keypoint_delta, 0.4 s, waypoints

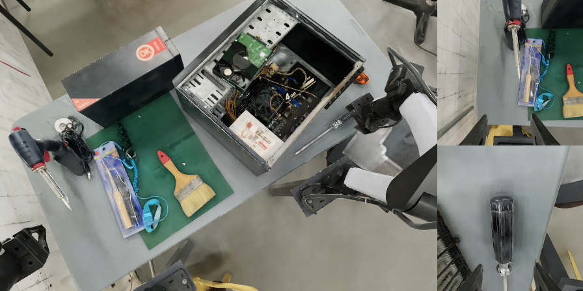R 424 742 242, -4 99 13, 56 13 -82, 54. L -358 483 -78, -26 88 39, 85 1 53, 45. Camera 796, 0 98 20, 100 0 0

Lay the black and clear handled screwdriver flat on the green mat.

R496500505491497504498501498 L500500500504500503496500498
